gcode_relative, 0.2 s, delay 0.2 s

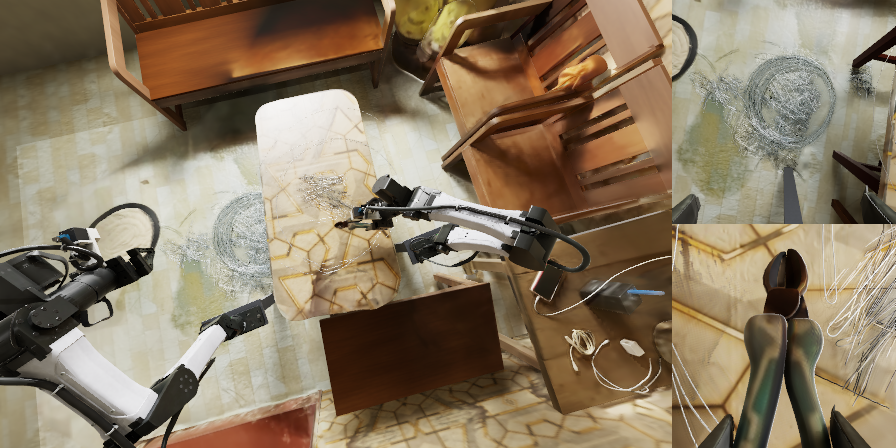R 171 -168 93, 2 56 -83, 97 -20 -11, 55. L 272 445 321, 46 0 -89, 2 -100 1, 92. Camera 99 -25 886, 13 -5 -99, -37 -93 0

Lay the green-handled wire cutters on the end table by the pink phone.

T1 G91 G1 X12.3 Y-3.7 Z0.2 A-0.4 B0.1 C-3.0 S13.7
